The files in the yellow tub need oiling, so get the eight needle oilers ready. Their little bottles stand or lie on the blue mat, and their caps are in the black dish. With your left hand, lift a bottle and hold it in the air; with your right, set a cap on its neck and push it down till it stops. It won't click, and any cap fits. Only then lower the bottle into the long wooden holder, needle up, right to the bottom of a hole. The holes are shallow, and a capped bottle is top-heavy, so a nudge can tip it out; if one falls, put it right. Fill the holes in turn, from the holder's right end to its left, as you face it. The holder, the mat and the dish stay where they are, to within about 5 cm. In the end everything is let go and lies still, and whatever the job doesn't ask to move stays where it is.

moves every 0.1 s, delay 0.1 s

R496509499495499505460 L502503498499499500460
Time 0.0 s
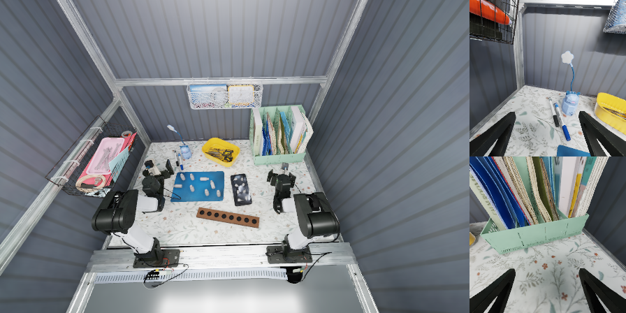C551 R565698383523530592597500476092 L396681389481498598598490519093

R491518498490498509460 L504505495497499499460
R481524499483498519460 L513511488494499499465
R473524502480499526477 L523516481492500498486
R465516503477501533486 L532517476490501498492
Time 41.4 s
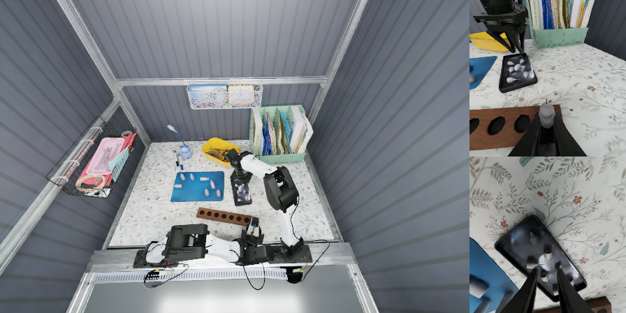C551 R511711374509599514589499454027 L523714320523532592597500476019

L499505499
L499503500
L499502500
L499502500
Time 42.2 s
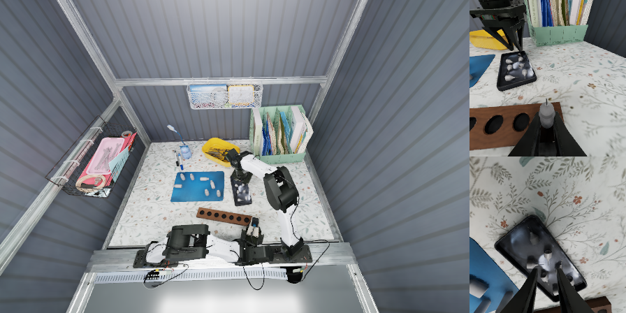C551 R511711374509599514589499454027 L523715320524533591597500475019

L499502500499500501515
L499502500499500501515
L499500500499500501510
L500497501
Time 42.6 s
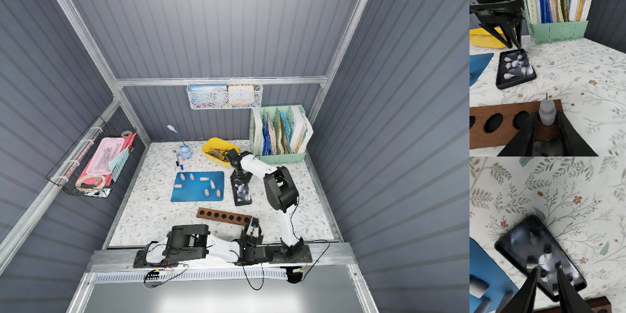C551 R511711374509599514589499454027 L523716319524535591596502473033

L501496501
L501495501
L500492496501500498500
L499489491501501498500
L493480475501506497508
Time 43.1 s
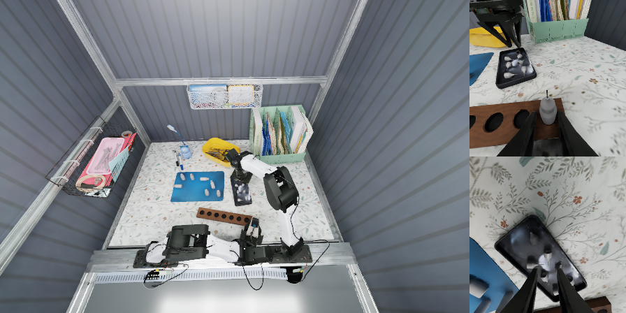C551 R511711374509599514589499454027 L523717319524536590596503473033

L486471462501509497508
L475460453500513497500
L470452454499515495500
L461455490498507495500
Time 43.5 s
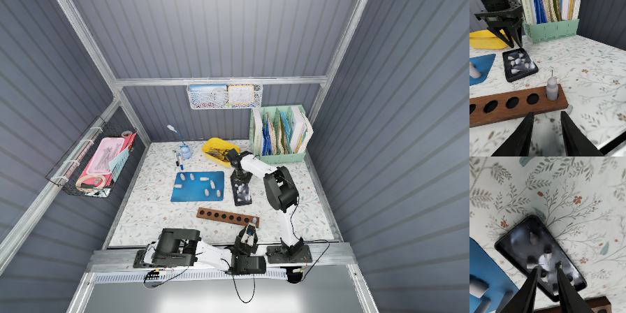C551 R511711374509599514589499454027 L516712308533536587593504464041

L458463521497500496500
L460473549498493497500
L462480559499491498500
L468483561500492497500
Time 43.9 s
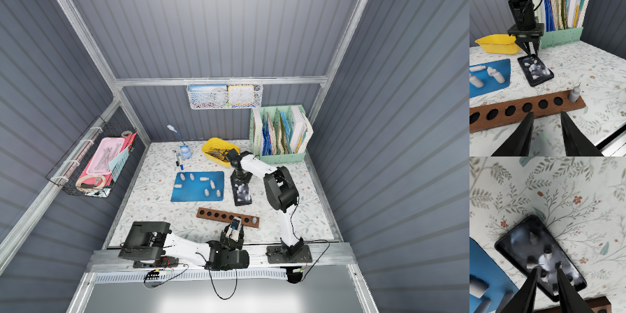C551 R511711374509599514589499454027 L501702315531537587594502466041

L474483559501494496500
L479484560502497495500
L483485561503500494500
L484486561505501493500
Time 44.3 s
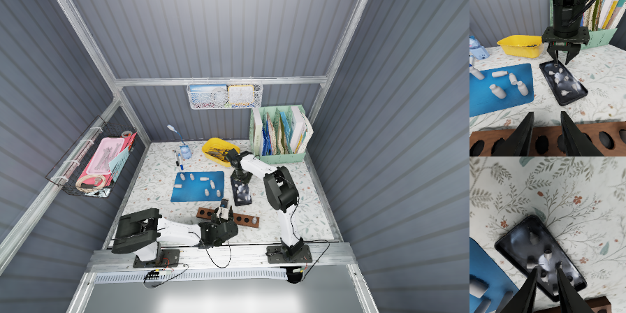C551 R511711374509599514589499454027 L487702337519539590598503478041

L485486560506503493500
L487489549507502494500
L487495539507502496500
L494504521504502498500
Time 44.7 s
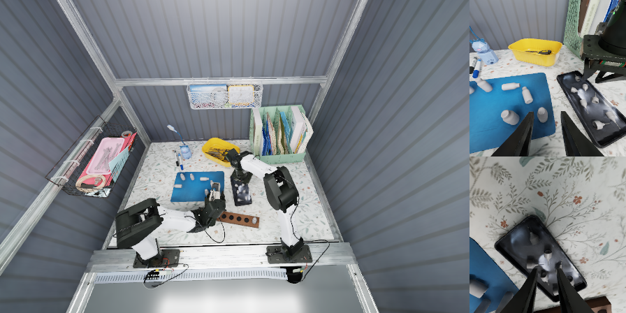C551 R511711374509599514589499454027 L477702356514537592599502485041

L497507509502502499500
L504501502502502498500
L505496501503502497500
L505494501503502497500
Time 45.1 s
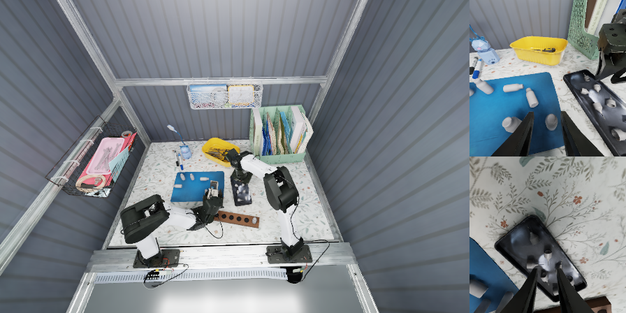C551 R511711374509599514589499454027 L474706359513537592599504485041

L505494501503502497500
L505494501502502497500
L505495501502502497500
L504495500502501498500
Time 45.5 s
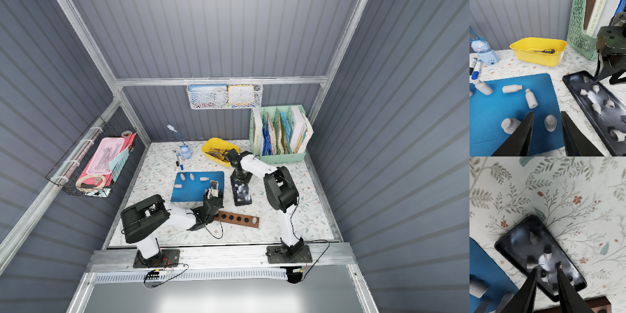C551 R511711374509599514589499454027 L475706359514536592599503484041

L503497500
L501498500
hold
hold
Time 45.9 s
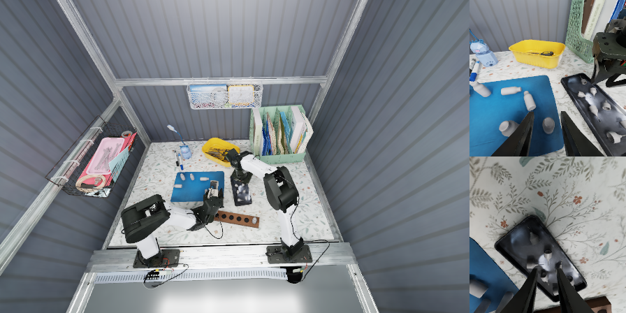C551 R511711374509599514589499454027 L475705360515534593599502484041

hold
R498504502501499500500 L502501500500500499500
R496508504502499501500 L503502501501500498500
R496514504 L503507502
R497518502 L503512502501500497500
R500522498 L502515501
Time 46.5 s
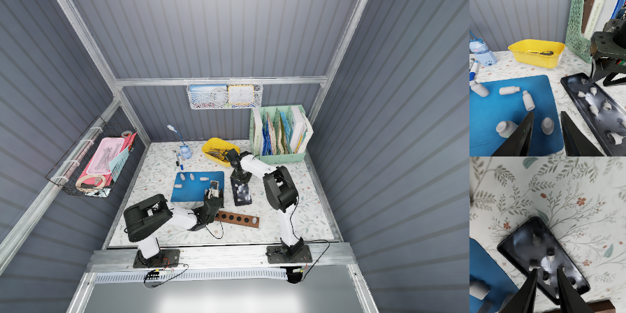C551 R510712375508598516589500454027 L476706360515534593599501484041

R501523496 L501516501
R501520496499498499500 L502513501501500498500
R501517497 L502511501
R500514497 L502508500500500498500
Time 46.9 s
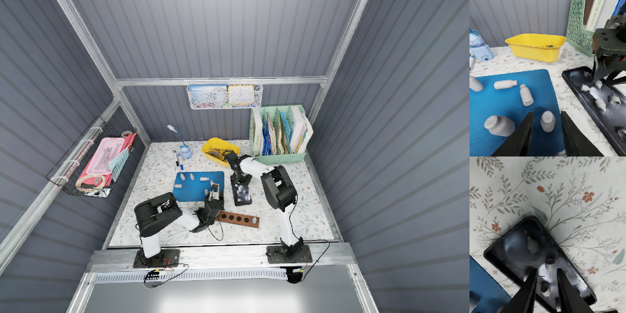C551 R510718375508598515589500454027 L476713360515534593599502483041

R502512496 L501507500
R502510496498499499500 L500505500500500499500
R502509495 L500506500
R502508496 L500504500
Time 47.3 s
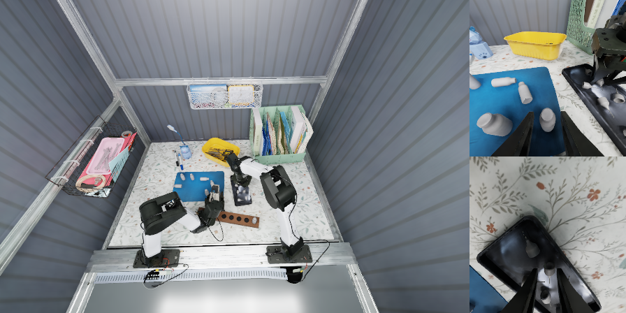C551 R510720375508598515589500454027 L475715360515534593599502483041

R501505496 L501502500
R501504496
R501504496
R501504496
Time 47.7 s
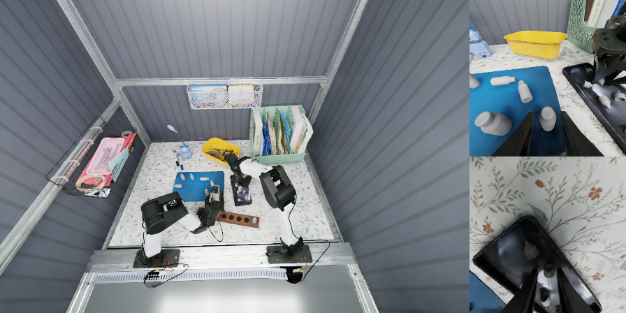C551 R510721375509598515589499454027 L475716360515534593599502483041

R501504496
R501504496
R501503497
R500502498
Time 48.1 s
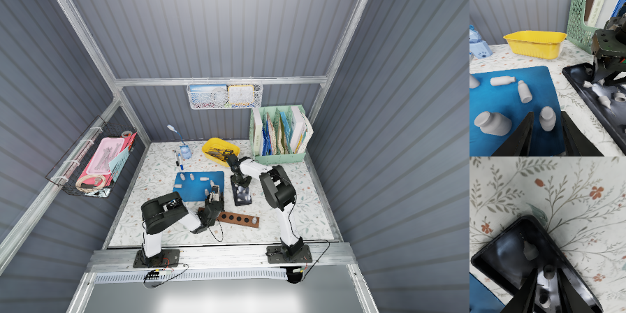C551 R510722374509598515589499454027 L475716360515534593599502483041

hold
hold
R500501500500499500482 L500500500500500500474
R501501500500500499482 L500500500500500500474
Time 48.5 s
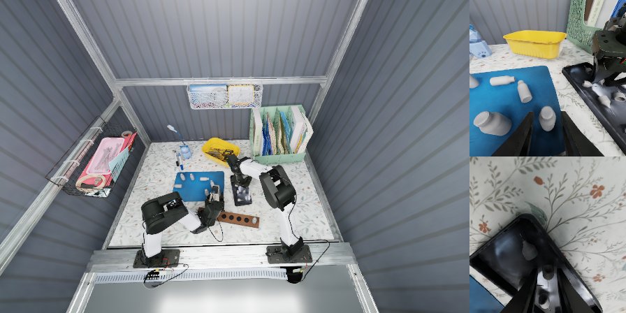C551 R510722374509599515589499455023 L476716360515534593599502483035

R501500499500500499490 L500500500500500500486
R501500499500500499495
R502500499500500499495
R502500499500500499495
R503495494497501499505 L500500500500500500506
R504491489495501499500
R498474480490505503500 L504496499499503500500
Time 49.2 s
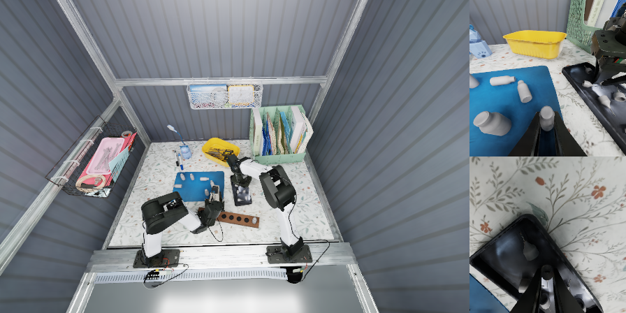C551 R510722374509599515589499455015 L476716360515534593599502483020

R491459472487508508500 L509492498498506500500
R477442466484514516500 L517481491499518496500
R466430462483518523500 L524470485501529493500
R460424457482521526500 L525462477506537491500
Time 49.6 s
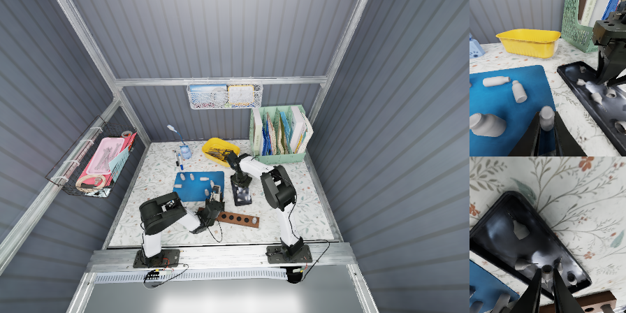C551 R508715367504600500586497449015 L478715358524536590597500475020

R458424454481521527500 L527457473511541488500
R460432450478521525500 L529459469514542490500
R461438448476521524500 L531459466516541491500
R464445447475520522500 L533459469517536492500
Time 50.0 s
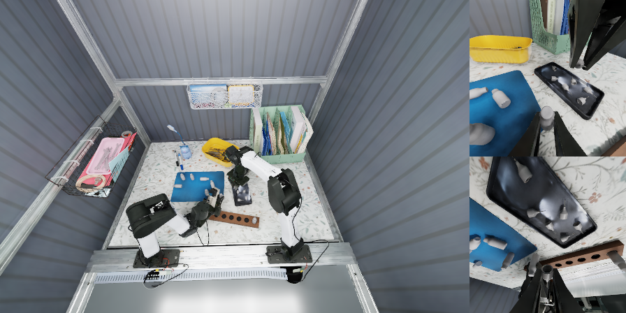C551 R497698356480597484574505433015 L482710350556531577582494443020

R466447448476519521500 L532460471517532493500
R474457456480515518500 L530462480514523494500
R482467462483512514500 L528464487511515496500
R491481476489507509500 L522464495509508495500
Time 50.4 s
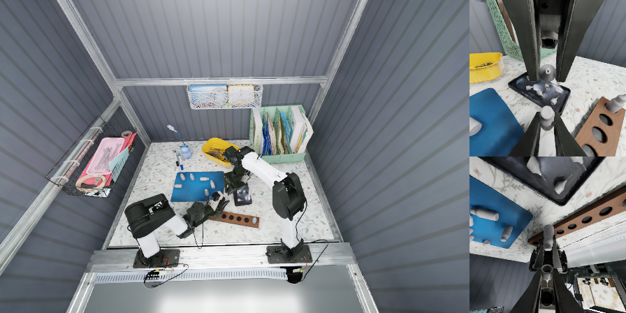C551 R489688343461587470562500422015 L490704343576522561563497423020

R497491487495504505500 L517464501508504494500
R497491494499502504500 L509475501506503496500
R497488496501501504500 L505484500504502498500
R496484498502501505500 L504486500503502498500
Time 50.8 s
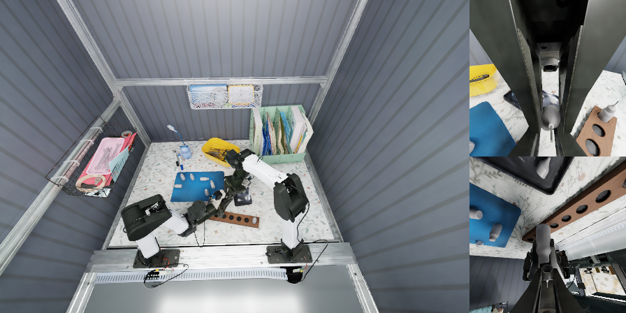C551 R489689339459584465559495419015 L494698343579516559560499420020

R496484498502501505500 L504485500503502498500
R496484497502501505500 L504485500504501498500
R496484497501501505500 L504484500504501498500
R497486497501501504500 L503486501504501498500
